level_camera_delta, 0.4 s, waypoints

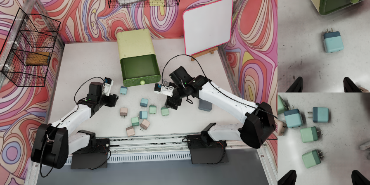R 133 808 397, -39 90 18, 24 -9 97, 81. L -168 870 445, 34 74 58, 92 -14 -36, 60. Camera 933, -2 88 47, 100 2 0

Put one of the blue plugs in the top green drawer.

R517520491493467494501 L521499501519498495499
